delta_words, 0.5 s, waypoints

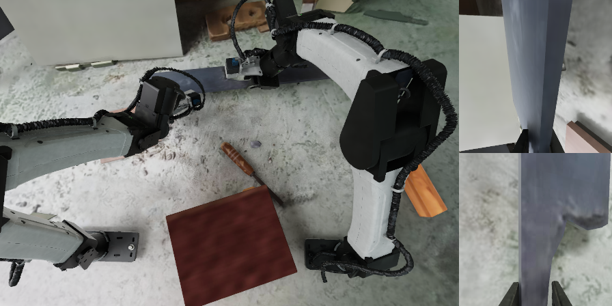R 49 546 368, -49 87 9, -15 -19 97, 28. L -213 533 322, -25 57 78, 7 81 -58, 16. Camera 597, -1 96 27, 100 1 0

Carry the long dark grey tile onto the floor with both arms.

R right 39 up 25 away 36 tipaway 6 cw 4 tipleft 1 close 28 L right 44 down 3 away 65 tipaway 4 cw 10 tipright 1 close 5
